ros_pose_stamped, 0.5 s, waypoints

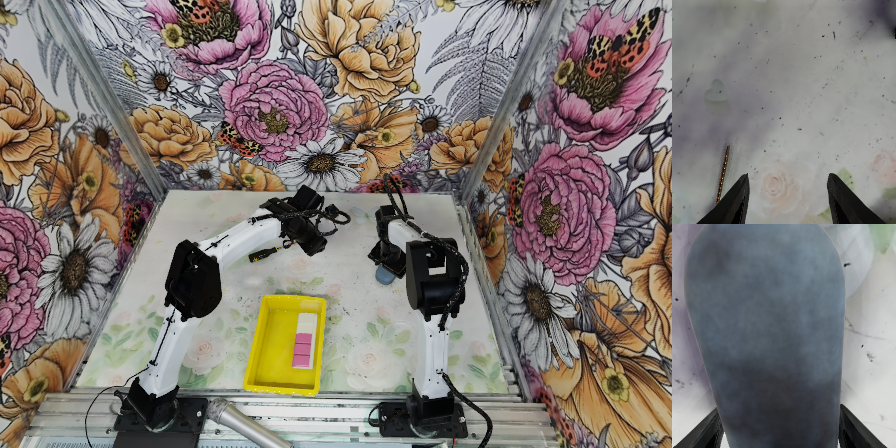R 417 -263 14, 10 -10 -99, -63 -78 1, 77. L 452 -30 98, 32 -29 -90, -78 -62 -8, 58. Camera -129 -93 895, 64 0 -77, 2 -100 1
right_pose: {position: {x: 0.4172, y: -0.2633, z: 0.0139}, orientation: {x: 0.940, y: -0.334, z: 0.063, w: 0.029}}
right_gripper: {position: 0.0772}
left_pose: {position: {x: 0.4525, y: -0.0303, z: 0.0984}, orientation: {x: 0.874, y: -0.434, z: 0.212, w: 0.060}}
left_gripper: {position: 0.0583}

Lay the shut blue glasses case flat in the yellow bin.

right_pose: {position: {x: 0.4202, y: -0.2671, z: 0.0187}, orientation: {x: 0.936, y: -0.340, z: 0.082, w: 0.029}}
right_gripper: {position: 0.0783}
left_pose: {position: {x: 0.4615, y: 0.1248, z: 0.0595}, orientation: {x: 0.854, y: -0.521, z: 0.000, w: 0.004}}
left_gripper: {position: 0.0584}
